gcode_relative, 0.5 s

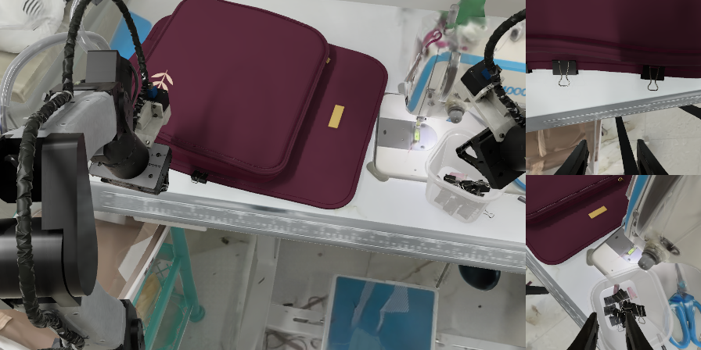R 347 -160 150, 51 43 -75, 70 -71 7, 26. L 277 284 60, 27 -10 -96, -14 -99 6, 45. Camera -211 28 821, 57 10 -82, 17 -99 0

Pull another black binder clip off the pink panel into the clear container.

T1 G91 G1 X41.5 Y111.6 Z-36.6 A-0.8 B0.5 C-9.5 S4.5
T2 G91 G1 X-20.8 Y18.7 Z-53.9 A-1.6 B0.9 C4.0 S44.9
